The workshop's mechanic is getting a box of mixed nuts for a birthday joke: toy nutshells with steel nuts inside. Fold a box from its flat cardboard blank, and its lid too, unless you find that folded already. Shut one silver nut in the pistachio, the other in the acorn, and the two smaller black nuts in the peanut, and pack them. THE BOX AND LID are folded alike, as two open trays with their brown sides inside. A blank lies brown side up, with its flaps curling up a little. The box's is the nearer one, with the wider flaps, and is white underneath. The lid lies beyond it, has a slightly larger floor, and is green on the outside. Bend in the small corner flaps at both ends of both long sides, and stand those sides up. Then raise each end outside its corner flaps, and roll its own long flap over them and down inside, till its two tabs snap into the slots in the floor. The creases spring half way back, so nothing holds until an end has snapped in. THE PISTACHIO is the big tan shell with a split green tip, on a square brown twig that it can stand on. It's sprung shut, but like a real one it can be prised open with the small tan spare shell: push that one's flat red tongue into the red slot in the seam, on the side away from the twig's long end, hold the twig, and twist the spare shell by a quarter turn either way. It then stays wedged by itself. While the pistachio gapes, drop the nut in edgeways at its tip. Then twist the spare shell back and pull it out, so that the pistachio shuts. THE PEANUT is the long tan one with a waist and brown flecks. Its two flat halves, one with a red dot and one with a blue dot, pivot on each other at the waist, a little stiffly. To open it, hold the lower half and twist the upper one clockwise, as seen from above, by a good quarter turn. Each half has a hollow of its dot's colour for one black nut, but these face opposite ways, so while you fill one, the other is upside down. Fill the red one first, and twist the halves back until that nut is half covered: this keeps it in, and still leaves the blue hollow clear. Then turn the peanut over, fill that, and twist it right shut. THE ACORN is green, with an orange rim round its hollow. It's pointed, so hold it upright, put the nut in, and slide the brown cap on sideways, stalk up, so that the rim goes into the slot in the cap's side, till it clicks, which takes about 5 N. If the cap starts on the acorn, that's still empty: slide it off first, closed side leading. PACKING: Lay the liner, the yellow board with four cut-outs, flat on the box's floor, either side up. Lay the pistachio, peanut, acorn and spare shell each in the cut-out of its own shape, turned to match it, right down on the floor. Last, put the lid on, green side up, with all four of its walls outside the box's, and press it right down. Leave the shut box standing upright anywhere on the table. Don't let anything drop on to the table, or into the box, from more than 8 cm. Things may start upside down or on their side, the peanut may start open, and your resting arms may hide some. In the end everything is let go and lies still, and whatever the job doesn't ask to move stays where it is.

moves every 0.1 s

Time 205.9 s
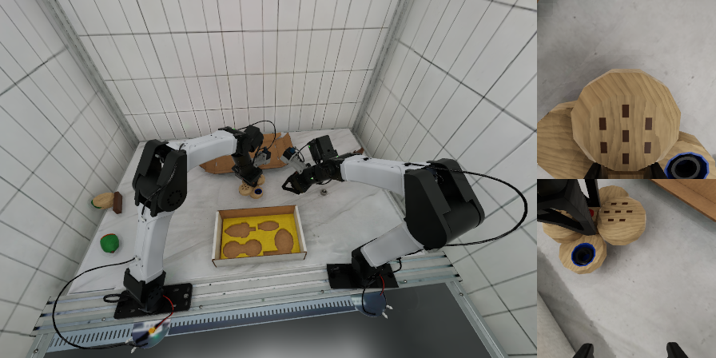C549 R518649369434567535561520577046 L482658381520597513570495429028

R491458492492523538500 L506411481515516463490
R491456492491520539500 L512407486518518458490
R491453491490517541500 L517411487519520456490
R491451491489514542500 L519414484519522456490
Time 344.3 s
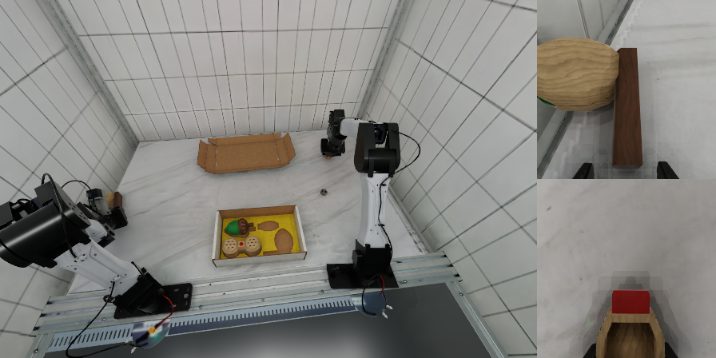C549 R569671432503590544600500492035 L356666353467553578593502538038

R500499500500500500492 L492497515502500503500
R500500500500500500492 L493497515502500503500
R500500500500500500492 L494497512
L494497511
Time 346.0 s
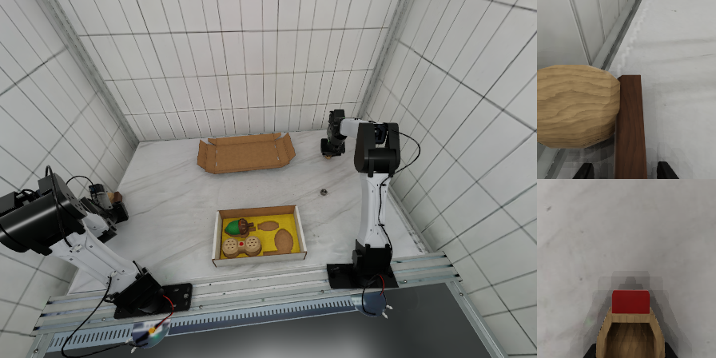C549 R569671432503590544600500492035 L353666359466551579592504538036

L500501501500500500491
L500501500500500500482
L500501500500501500482
L501500500500501500484
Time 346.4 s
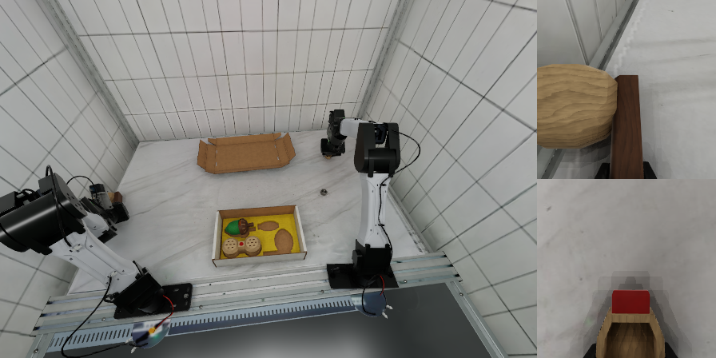C549 R569671432503590544600500492035 L354667360466550580593503537017

L499500500500500500488
L499500500499500500492
L499500499499500500492
L498500499499499500492
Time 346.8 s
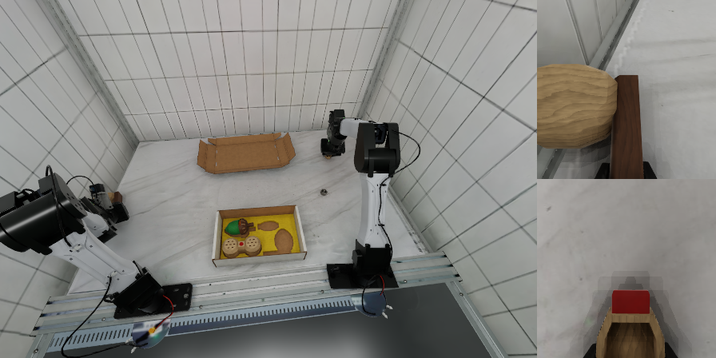C549 R569671432503590544600500492035 L354667360466551579593503537017

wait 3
R500488500 L505488500
R500476500 L512475501
R496467495501497499490 L523464502500501500490
R492458492503493499490 L530456503501503501490
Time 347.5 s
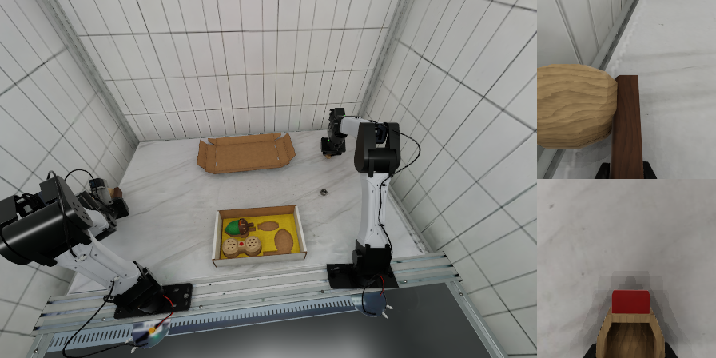C549 R569669431503591542600500493035 L357658361466550580593505537017

R482456477505484498490 L543467501500512501490
R474455465507477497490 L554481498498519500490
R464457456508469497490 L565493497497528501490
R456459458510465498490 L575498497497535502490
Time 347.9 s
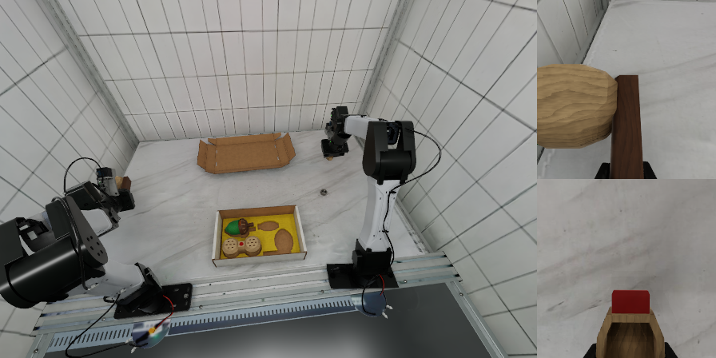C549 R565660417498590543599497511035 L371648363478547585598507521017

R455461460511462498490 L579496499498540503490
R456463459511462498490 L581492499500543504490
R456464459512461498490 L582490499501544505490
R455464457511461498490 L582487499502545505490
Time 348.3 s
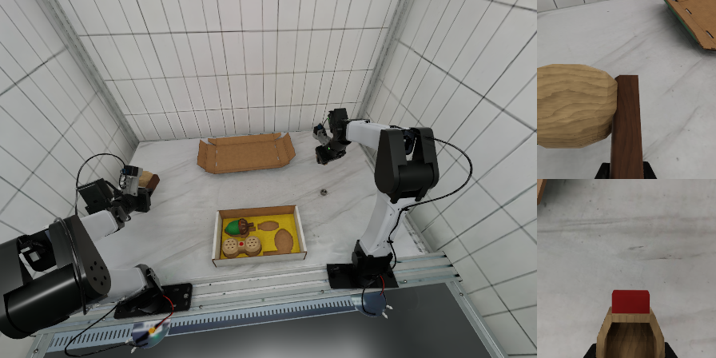C549 R555652402485588545589492544035 L394646365511549587598510482017

R455465455511461499490 L581484499503545506490
R455466453510461499490 L579479500504544506490
R456469448508461498490 L578478498505544506490
R457471446507461498490 L577479496505544505490
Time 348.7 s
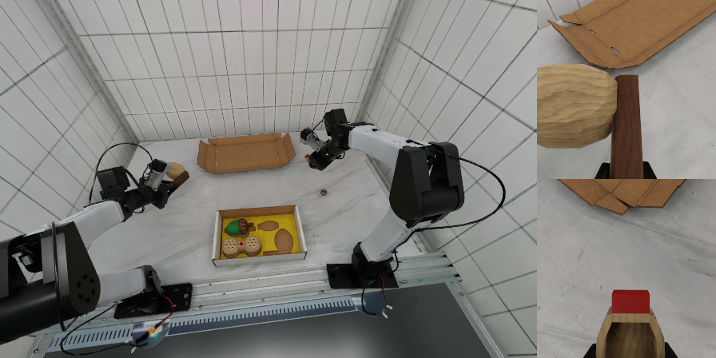C549 R544643389471584546568485572035 L419641368543549576581517443017

R457473443506462498490 L575482495504543504490
R459475442505462498490 L575486494502543504490
R456477448504466498490 L575486492502543504490
R454480455503469498490 L573485491502543504490
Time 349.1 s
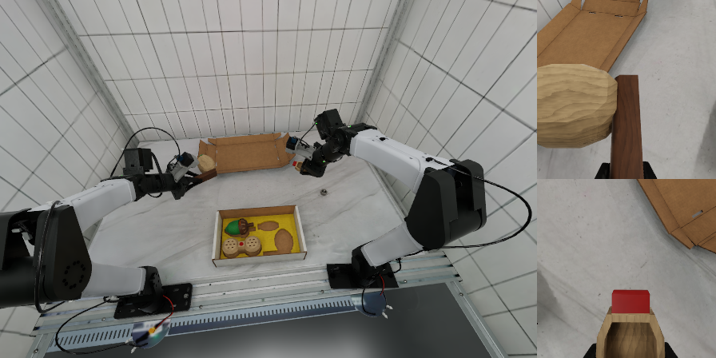C549 R531636375459583538538478590035 L443636371568551553549522416017

R460485469502478499490 L569485490502541503490
R469486481502485500490 L566486488501539502490
R479484493502492502490 L559488486500536501490
R485487497502495502490 L553489485499533501490
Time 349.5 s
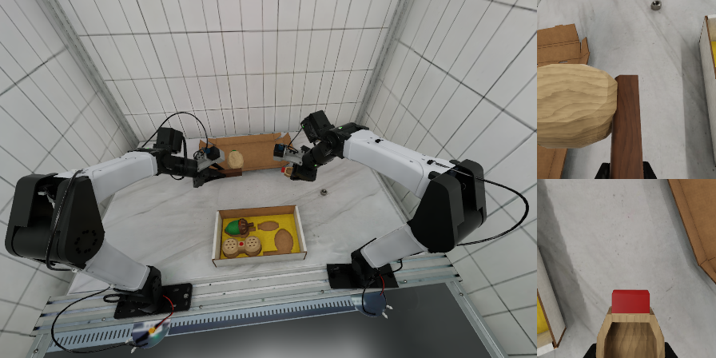C549 R523634369455583532524477594035 L464631372579555527514527405017

R489490498501497501490 L544490485499529500490
R492494498 L538491484498526500490
R494494499 L530493483497522499490
R495493500 L526494483496520499490
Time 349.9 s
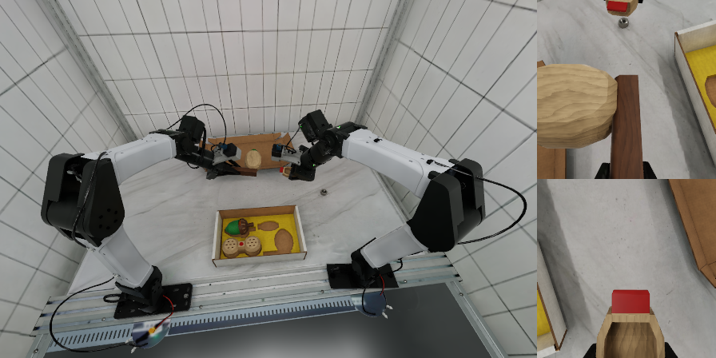C549 R522633369455583532523476594035 L477629373581558509490529405017

R495493500 L520495483496516498490
R495493500 L517494484496514497490
R495493500 L512495484495511496490
R495493500 L510494486495509496490
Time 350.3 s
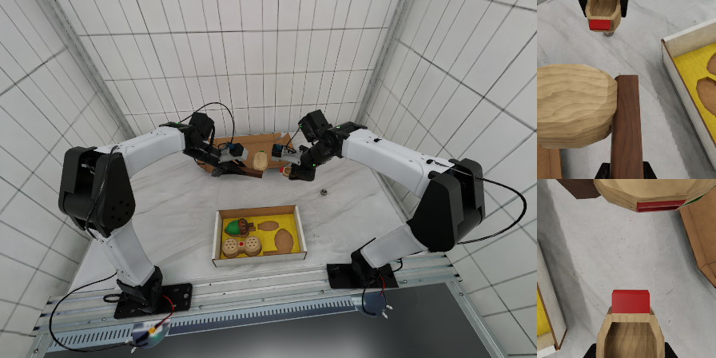C549 R522633369455583532523476594035 L481629372580560501480528406017

R495493500 L507495487495507496490
R495494499 L505495487496506495490
R496496499 L504495487496505495490
R497499498 L504495488496504495490
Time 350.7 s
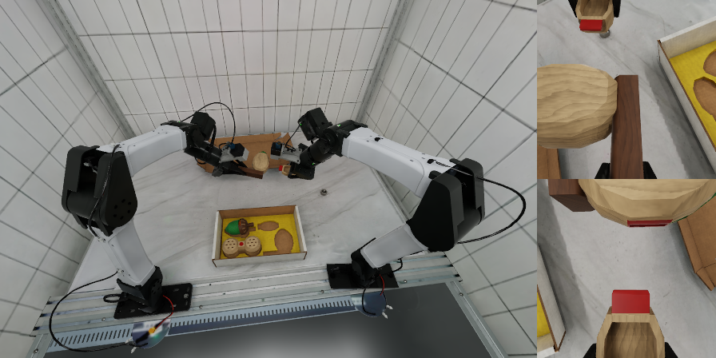C549 R521632370455583533523475594035 L482629371580560500478528407017

R498499498 L504495488495504495490
R498499498 L504495488495504495490
R498499499 L504495488495504495490
R498499499 L504495489496504495490
R498499499 L505495489496504495490
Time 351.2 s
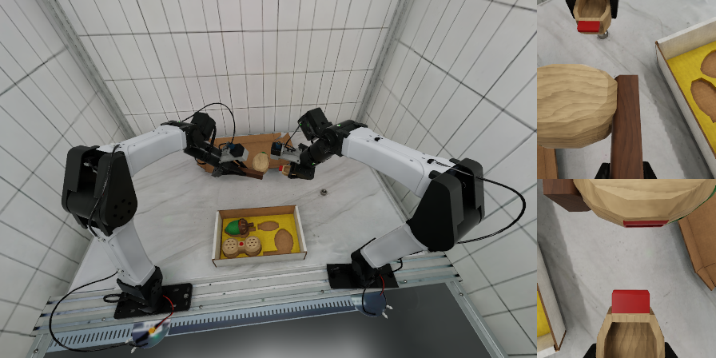C549 R521632369455583533523475594035 L482629371580560498478527406017

R498499499 L504495491497503495490
R498499499 L504496492497503496490
R498499499 L504496492497503496490
R498499499 L504496492497503496490
R498499499 L504496492497503496490
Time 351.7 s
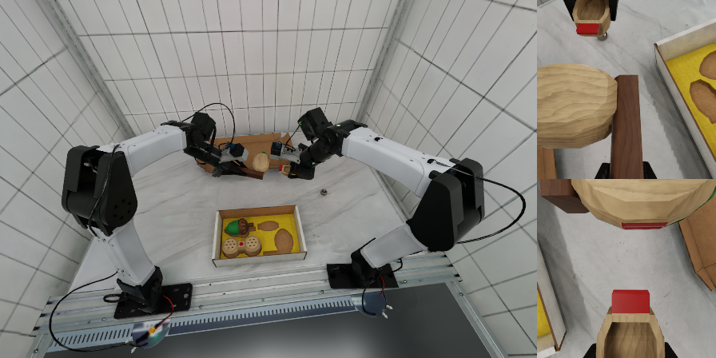C549 R521632369454583532523476594035 L482628371580559498478527406017

R498500499 L504496492497503496490
L503496492497503496490
L503497493497502497490
L502498496498502498490
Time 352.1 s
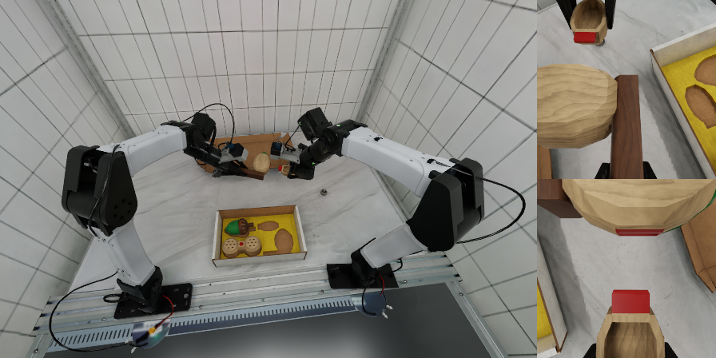C549 R521632369454583532522476594035 L483628369582558496477526406017

L501499497
L501499498
L501499498
L501498499
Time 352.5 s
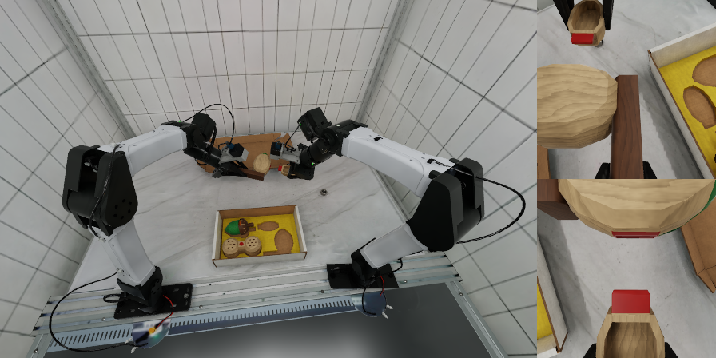C549 R521632369454583532522476595035 L483628369582557495476526406017

L501498499
L501498499
L501499499
L501499499
hold
R496501502501500500490
R492501504502500500490
R492501504
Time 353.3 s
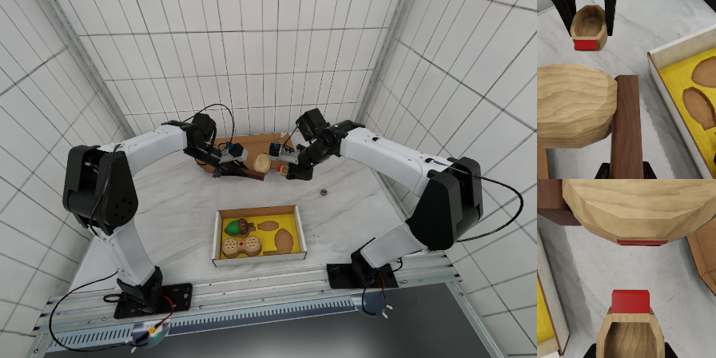C549 R519632369453583531521477595035 L483628369582557494476525406017

R493500507503501500490
R495499508504501500490
R494499510504502500490
R495498509504502500490
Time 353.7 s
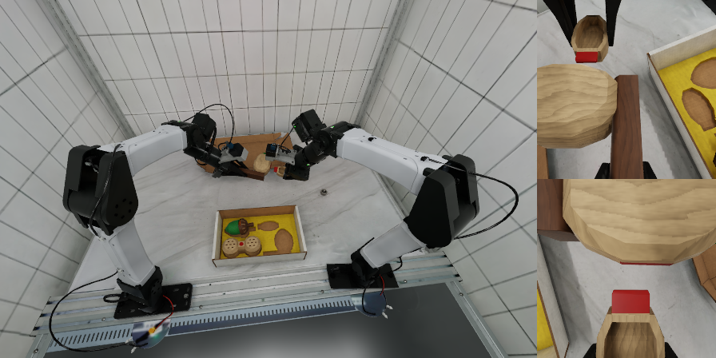C549 R517633369453583531521476595035 L483627369582557494476525406017

R495498509504502499490
R495496508504502499490
R496496508504502500490
R499496507503502500490
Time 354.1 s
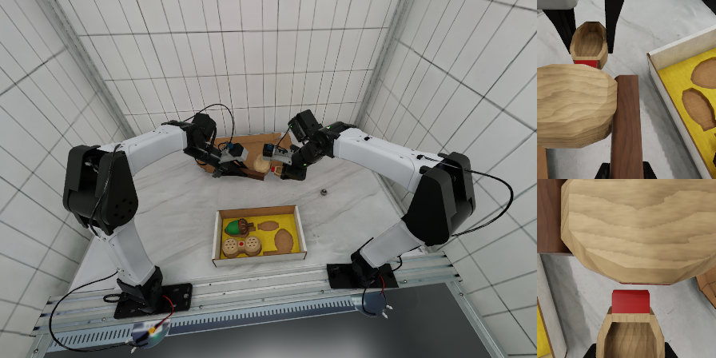C549 R515633370453582532521475595035 L483627369582557494476525406017

R501497507503502500490
R501498506503501499490
R501498506503501499490
R502498506503501499490
R502497506503501499490
R501497506503501499490
R502497506503501499490
R502498506503501499490
R502498505503501499490
R502498505503501499490
R502498505503501499490
R504498504502502500490
R506498503501503501490
R505498504500503501490
R502497504
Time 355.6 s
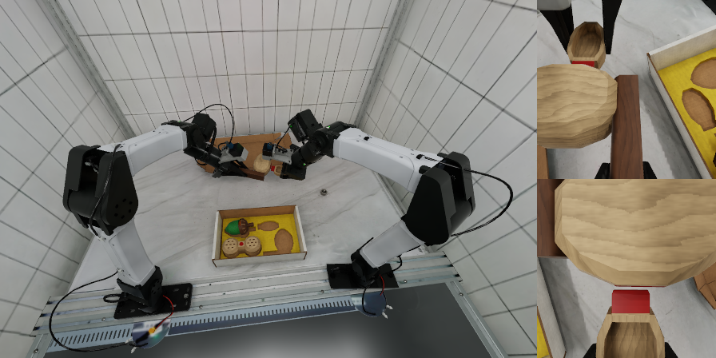C549 R515633370453582533522475594035 L483627369582557494476525406017

R502497504
R502497504
R502498503
R502499503
R502499503
R502499503
R502499503
R502499503
R502499503
R502499503
R503499503
R503499503
R503499502
R502499502
R502499502
R501499503
R500500504
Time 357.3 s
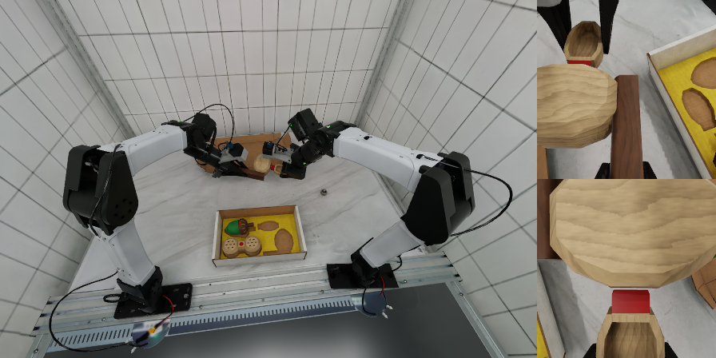C549 R514632371453582533523475594035 L483627369582557494476525406017

R499500504
R497499504
R497500505
R498501506
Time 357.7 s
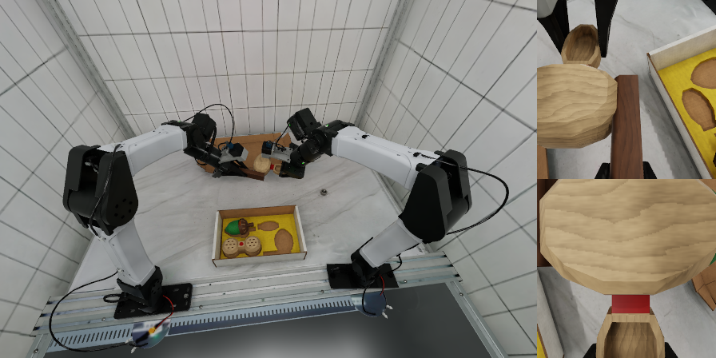C549 R514633372453582533523476594035 L483628369582557494476525406017

R499499505
R499497504
R498495503
R499493503
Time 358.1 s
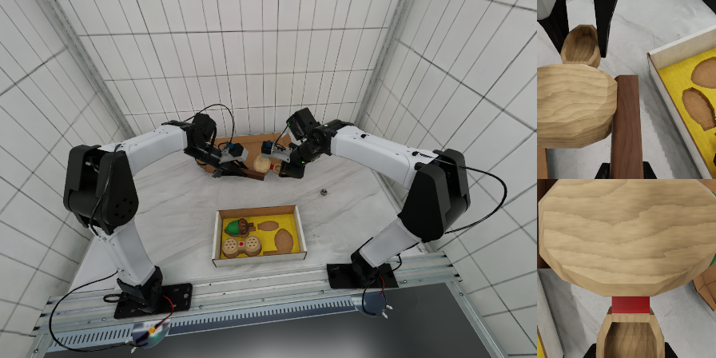C549 R514633372453582532523476594035 L483628369582557494476525406017

R498495501
R497497500
R497500501
R497502503
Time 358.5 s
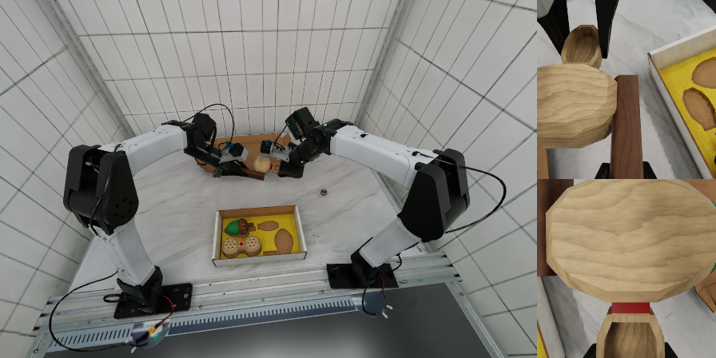C549 R513632371453582532524476594035 L483628369582557494476525406017

R497502504
R496501505
R496500504
R496498504
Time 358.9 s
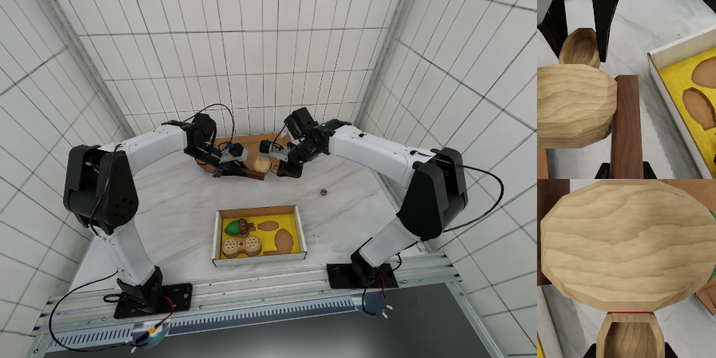C549 R512632372453582533524476594035 L483628369582557494476525406017

R497498503
R498498503
R500498503
R500498503
R500499503
R500499503
R500499503
R500499503
R500499503
R500499503
R500499503
R499498502
R499498502
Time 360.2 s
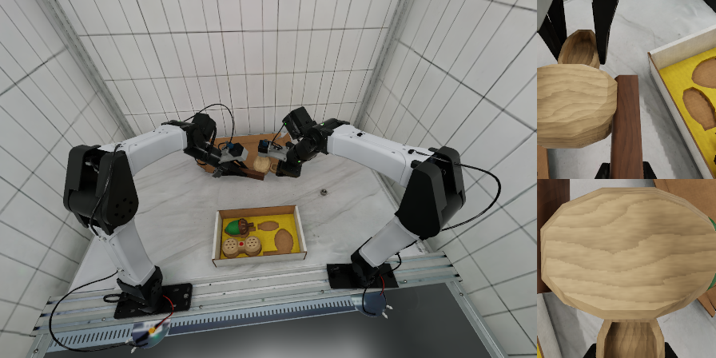C549 R511632372453582533523476594035 L483628369582557494476525406017

R500499502
R500499502
R499499502
R498500501500499502490 L500503500509500498490
R497501501499498504490 L500506502518501496490
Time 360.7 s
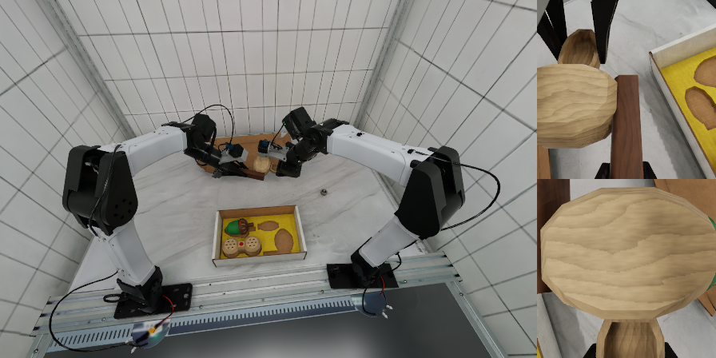C549 R511633372454583532523476594035 L483629369583556496476529407017

R496501501498498504490 L500507504526502495490
R495500503499497505490 L501504508531502494490
R496499505500498505490 L502503512534503494490
R497497506500499505490 L503502514536503494490
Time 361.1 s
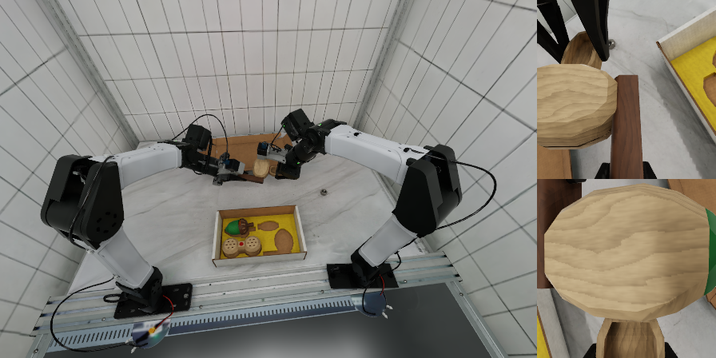C549 R511635371453583528521480596035 L482632368586551508478550417017

R497495508501499505490 L504500517537503494490
R497494508501499505490 L504499517538503494490
R497493508501499505490 L504497518539503494490
R496491508501499505490 L503494519540503494490
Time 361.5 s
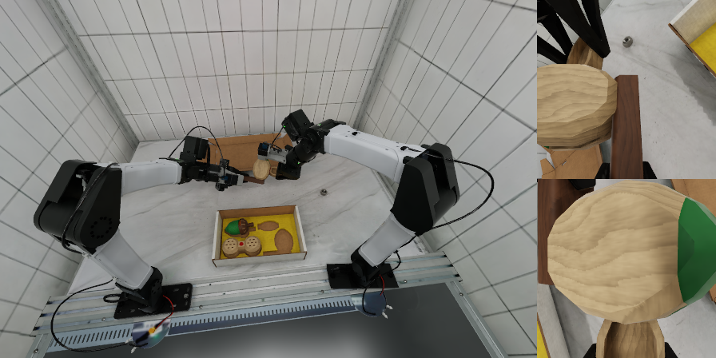C549 R511636371453584526522482596035 L483635370589542518479573435017

R496489508501499505490 L503492519540503493490
R496489507501499505490 L504491519540503493490
R497491506500499505490 L505491519539503493490
R498493504499498505490 L506492518538503493490
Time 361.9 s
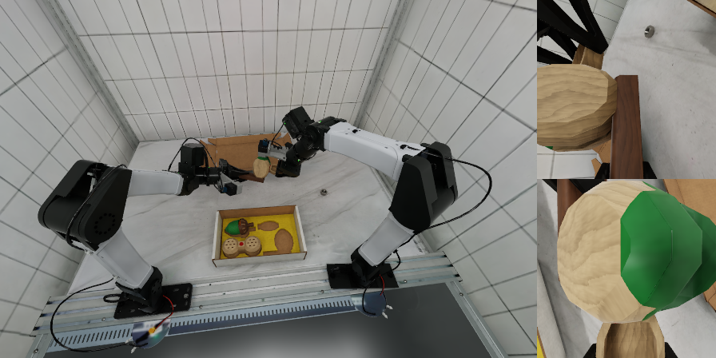C549 R511634373452584527523482596035 L483635373591530528482591462017

R497493503499498505490 L505492516536503493490
R496493501499497505490 L504490514535503493490
R495492500498497505490 L504488512532503494490
R495492499498497505490 L503488511530503494490
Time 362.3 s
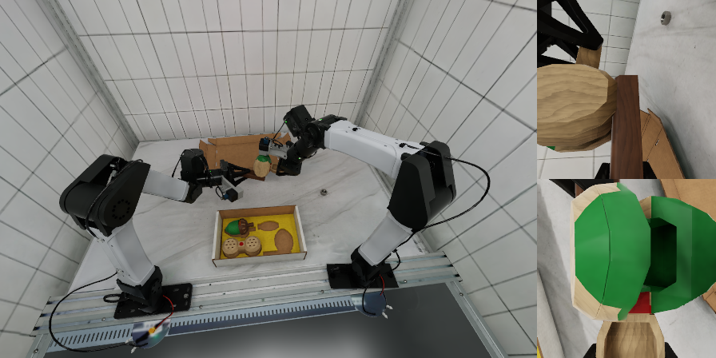C549 R511634374452584526523483596035 L484635376593517532486598487017

R495494498498497505490 L503488509527503495490
R495496497498497504490 L503488507525502495490
R495497496498497504490 L503489505521502496490
R495497496498497504490 L502489504519501496490
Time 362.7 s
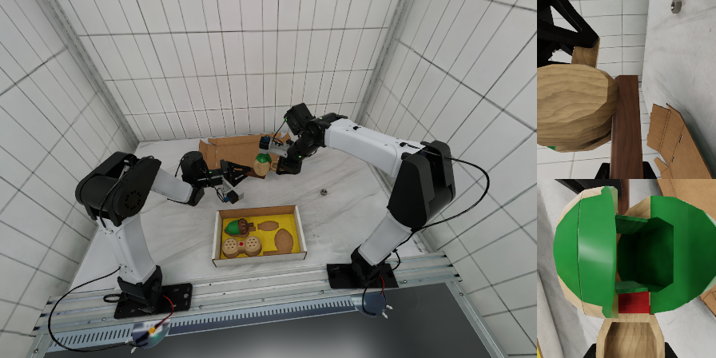C549 R511633375451583527523483596035 L484635377594510533489599503017

R495498496498497504490 L502489503516501496490
R495498496498497504490 L502489502514501497490
R495498496498497504490 L502489501512501497490
R495498496498497504490 L502489501510501498490
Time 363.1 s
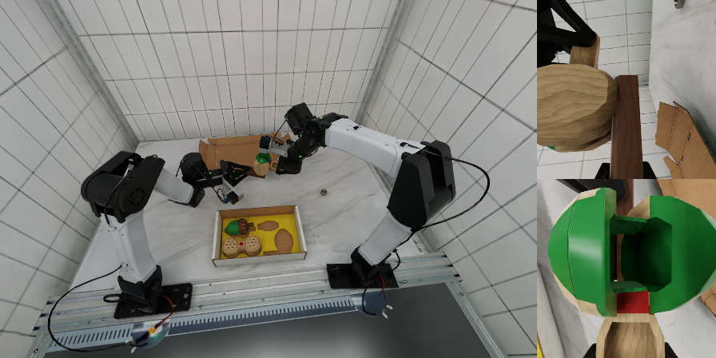C549 R511633374450583525523484596035 L484635378594507533490599508017

R496499497499498503490 L503490501509501498490
R497499498 L503490500508501498490
R498500498 L503491500508501498490
R498499498 L503491500508501498490
R498500498 L503491500508501498490
R498500498 L503491500508501498490
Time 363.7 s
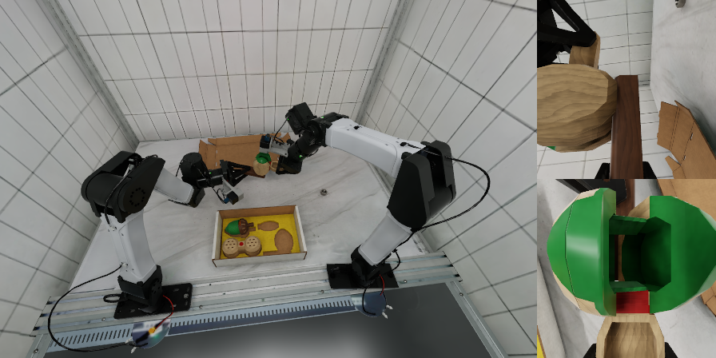C549 R511633374449582525523485596035 L484635378594506533490599510017

R498499498 L503491500508501498490
R498500498 L503491500507501498490
R498500498 L502491500507501498490
R498500498 L502491500506501498490
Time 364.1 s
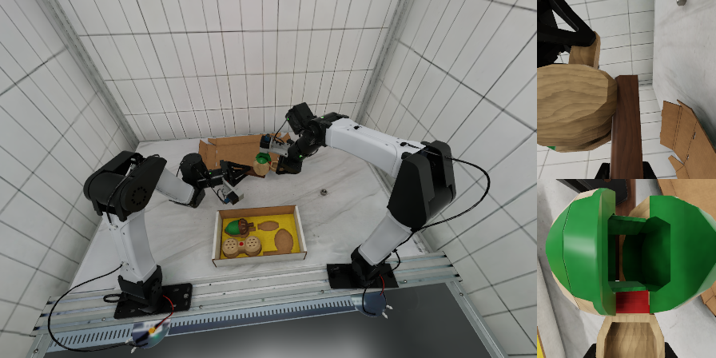C549 R511633374449582525523485596035 L484635378594505533491599512017

R498500498 L502491500505501499490
R498500498 L502491500505501499490
R498500498 L502491499504501499490
R498500498 L502491499504501499490
R498500498 L502491500504501499490
R498500499500499501522 L501491512504501499490
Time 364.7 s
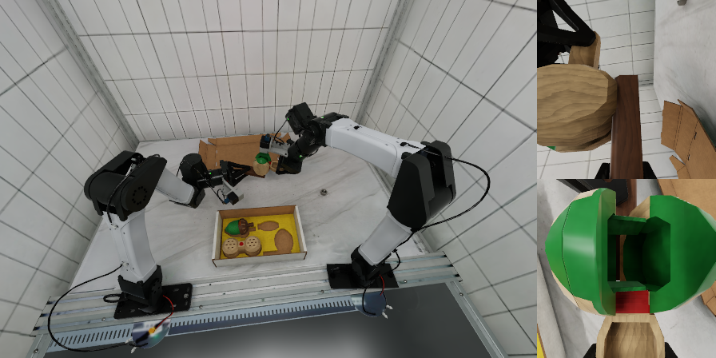C549 R511633374448582524522485596038 L484635378595505532491599513017

R498500499500499501522 L500491524504501499490
R500500499500500500516 L499491533504500499490
R505504498499501497500 L494499538500496500490
R507505498499501495500 L492505531497495500490
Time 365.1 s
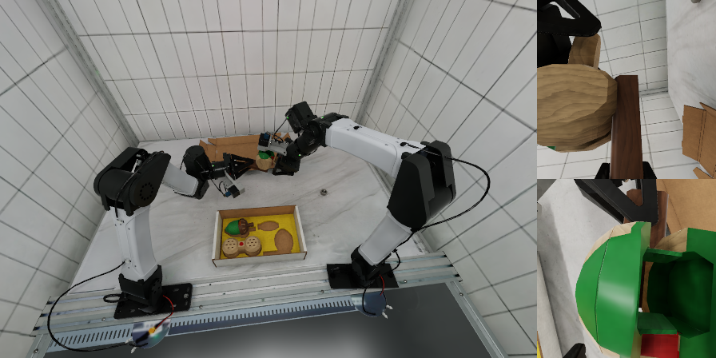C549 R508631375444579525521485597056 L486631382597501524494597522017

R508506497498502495500 L489507529495493500490
R509507496498501495500 L489507526494491501490
R509507496498501495500 L489507525494489501490
R509507495498501494500 L489507523493488501490
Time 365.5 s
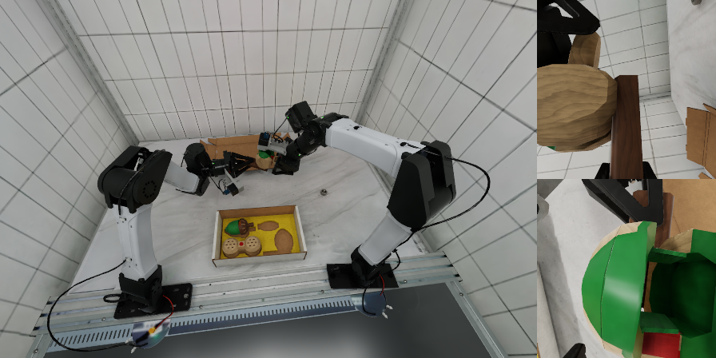C549 R508631375444579525522485596056 L486630383598500521495597523017

R509507495497501494500 L489508523493488500490
R511503494497501494500 L489508523493488500490
R514498492497501494500 L489508523493488500490
R517494491497501494500 L489508523493488500490
R519490490497501494500 L489507523493488500490
R521484488498501495500 L489506523493488500490
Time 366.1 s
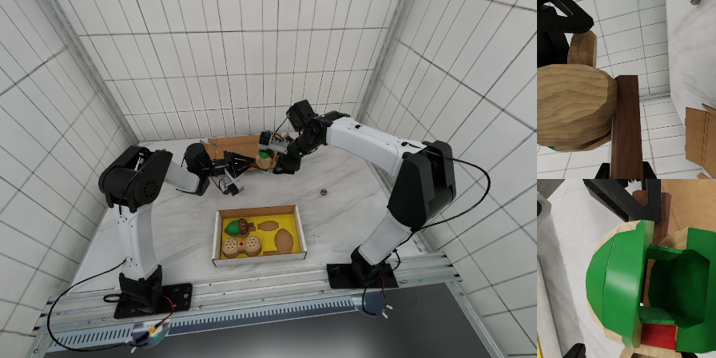C549 R509630375444579525522485596056 L487631384598500521495597523017

R524479485498501495500 L489506521494488500490
R529475482498501495500 L489506520494489501490
R532472480498500495500 L489506520494489501490
R541477478497500495500 L490506518495490500490
